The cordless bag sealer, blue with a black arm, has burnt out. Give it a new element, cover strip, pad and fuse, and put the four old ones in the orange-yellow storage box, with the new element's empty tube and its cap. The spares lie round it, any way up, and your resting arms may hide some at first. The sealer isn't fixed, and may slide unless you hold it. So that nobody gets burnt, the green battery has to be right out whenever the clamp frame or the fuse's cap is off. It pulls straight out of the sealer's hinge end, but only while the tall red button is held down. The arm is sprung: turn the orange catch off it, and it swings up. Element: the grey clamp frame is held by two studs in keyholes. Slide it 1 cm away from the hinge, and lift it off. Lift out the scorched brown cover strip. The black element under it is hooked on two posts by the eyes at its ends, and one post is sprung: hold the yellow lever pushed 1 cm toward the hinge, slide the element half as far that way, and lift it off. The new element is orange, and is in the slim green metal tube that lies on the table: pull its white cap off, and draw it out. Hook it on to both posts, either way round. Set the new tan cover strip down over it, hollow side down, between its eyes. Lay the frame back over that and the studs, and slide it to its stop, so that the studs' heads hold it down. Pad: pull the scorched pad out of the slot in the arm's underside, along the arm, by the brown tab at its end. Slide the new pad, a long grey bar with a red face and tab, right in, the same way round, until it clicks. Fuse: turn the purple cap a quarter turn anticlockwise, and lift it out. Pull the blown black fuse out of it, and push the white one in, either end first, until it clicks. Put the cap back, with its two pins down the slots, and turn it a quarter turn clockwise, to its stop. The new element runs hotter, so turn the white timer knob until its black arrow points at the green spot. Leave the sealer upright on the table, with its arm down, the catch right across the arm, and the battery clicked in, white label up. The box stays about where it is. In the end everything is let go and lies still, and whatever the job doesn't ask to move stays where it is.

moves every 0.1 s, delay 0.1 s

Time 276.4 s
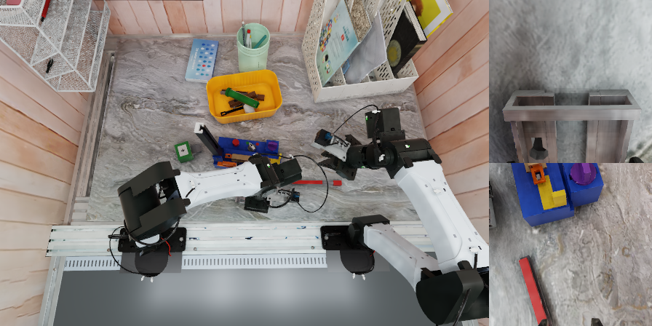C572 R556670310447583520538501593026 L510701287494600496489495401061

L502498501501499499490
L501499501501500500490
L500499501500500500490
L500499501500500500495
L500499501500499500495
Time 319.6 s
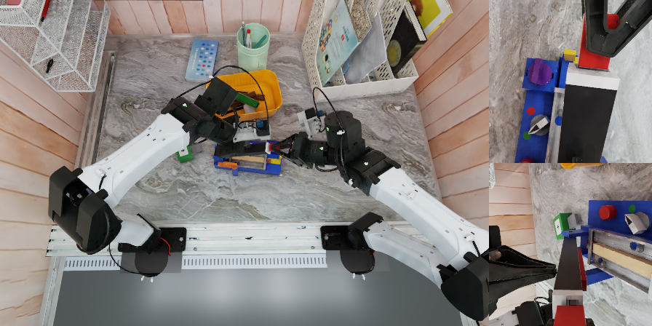C572 R522660314417549527549587495017 L505667315553584495500494400000

R498502502
hold
hold
hold
R501501500498499500508
R502502500498497501500
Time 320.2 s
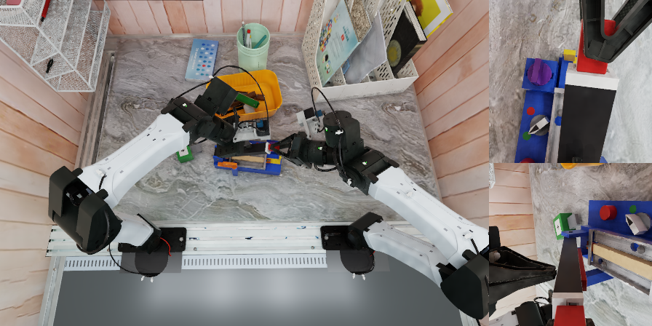C572 R521660314417548526549587495017 L505667315553584495501494400000

R504503500497497501514 L490494502497492503506
R505504498497496501512 L479488503494484506506
R504503497498497500508 L475487498491475509511
R503500496499497500500 L475486494490468511509
R507507497500500500500 L476487491489463513515
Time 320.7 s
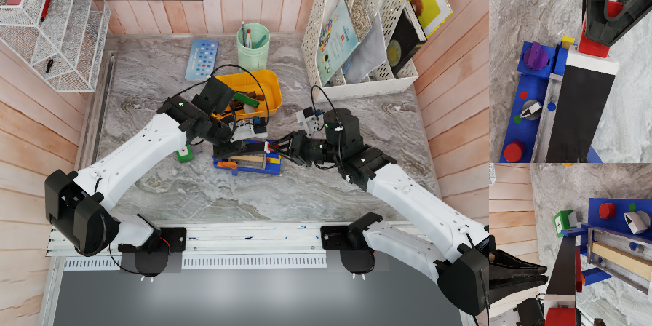C572 R521661315415547524547588495029 L499665313547588496522484404013

R511514498501502500500 L477490490488460515511
R515521499501504500507 L478491490488459515516
R516523499501506500507 L476492490488458516511
R516523499500507499508 L476490492489457515516
R515524498500507499505 L478489493490456515510
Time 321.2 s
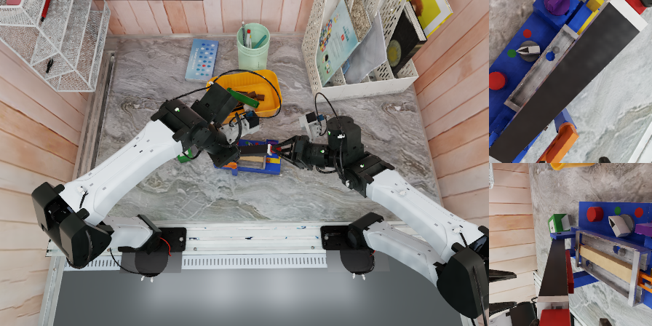C572 R525669314415545528546589496039 L494663308532595498565477427038

R514524498498508499506 L482492497492456514514
R514525498498508499500 L485497499492456514510
R513524499497508499500 L490510501492458515512
R512524499497507498500 L494520502491460517508
R510523500497506498500 L496525503493466517509
